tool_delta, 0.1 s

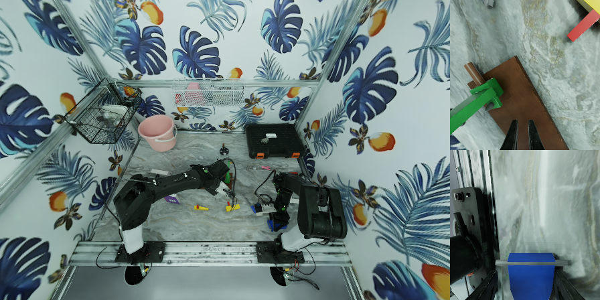R 240 775 174, -17 84 -52, 1 53 85, 61. L -28 745 353, 21 94 29, -55 35 -76, 12. Camera 808, 0 78 63, 100 0 0

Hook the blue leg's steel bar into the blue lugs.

R502504502499500498501 L500500500500500500499
